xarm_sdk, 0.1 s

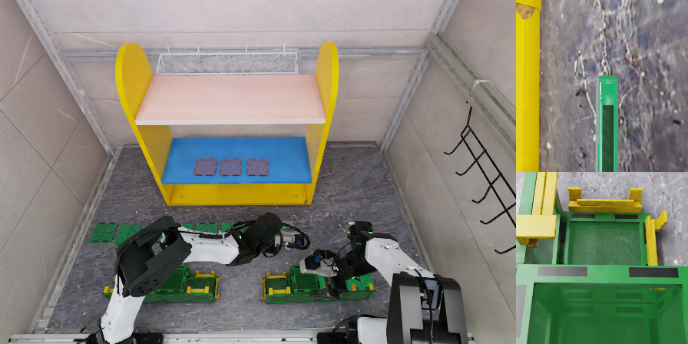R 158 -195 77, -3 74 -67, 100 5 1, 81. L 334 -112 51, 65 -44 -62, -69 0 -72, 6. Camera -123 -52 888, 64 0 -77, -1 -100 -1
right.set_servo_cartesian([158.1, -194.7, 76.9, 179.4, -47.8, 93.1])
right.set_gripper_position(738)
left.set_servo_cartesian([334.4, -112.3, 51.3, -130.9, -17.4, -109.4])
left.set_gripper_position(52)

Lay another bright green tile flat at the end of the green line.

right.set_servo_cartesian([158.1, -194.8, 77.1, 179.5, -47.7, 92.9])
right.set_gripper_position(641)
left.set_servo_cartesian([334.4, -112.3, 51.3, -130.9, -17.6, -109.3])
left.set_gripper_position(0)
